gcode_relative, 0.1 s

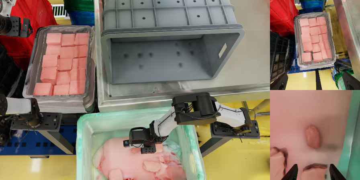R -55 -47 -199, -3 17 -98, 99 14 0, 53. L 255 455 274, 54 -3 -84, -5 -100 0, 95. Camera -317 7 938, 45 0 -89, 3 -100 2

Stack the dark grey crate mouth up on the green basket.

T1 G91 G1 X1.4 Y-3.3 Z7.5 A0.8 B0.2 C-0.5 S53.6
T2 G91 G1 X-1.2 Y-4.8 Z0.7 A0.0 B-1.0 C-0.2 S94.6
